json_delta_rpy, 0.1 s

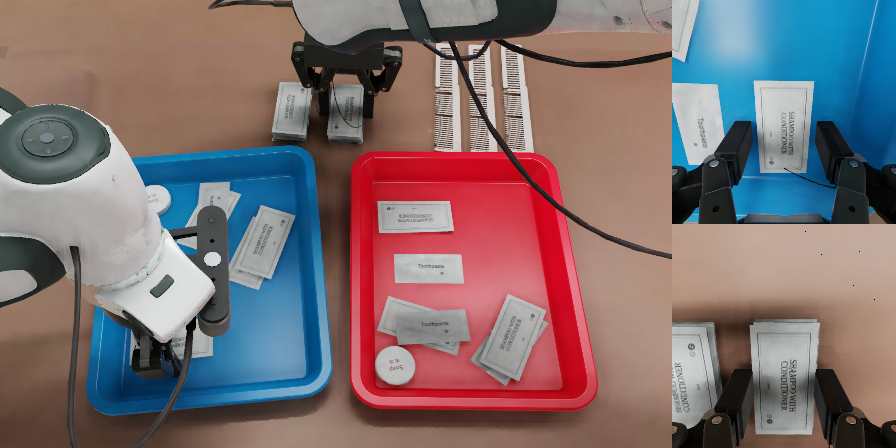R 590 -15 24, 0 0 -100, -8 -100 0, 46. L 257 190 12, 0 1 -100, -99 -12 0, 56. Camera -3 -5 702, 51 1 -86, 0 -100 -1

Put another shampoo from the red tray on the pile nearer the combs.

{"right": {"position": {"x": -1.1, "y": -0.6, "z": 0.6}, "rotation": {"roll": -0.2, "pitch": 0.3, "yaw": 0.0}, "grip": 0.47}, "left": {"grip": 0.66}}
